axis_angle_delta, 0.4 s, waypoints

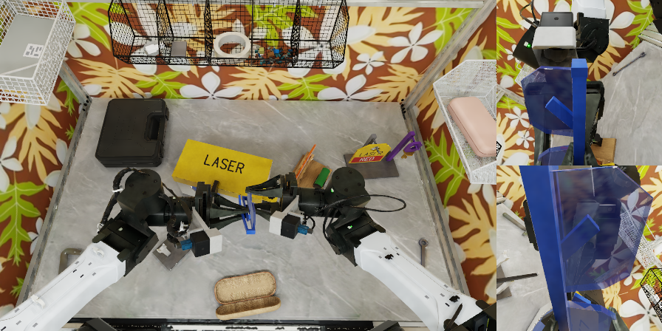R 278 -12 274, 7 100 -3, 67 -2 74, 38. L 244 4 285, 2 -100 -9, -66 5 -75, 7. Camera 66 -2 834, 46 -1 -89, 1 -100 1

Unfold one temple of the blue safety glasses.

right position: 0.0 -0.1 -0.1; rotation: 0.70 -0.70 0.14 0.1; gripper: 2.9
left position: -0.2 1.2 0.2; rotation: 0.68 -0.05 0.73 9.0; gripper: 0.3
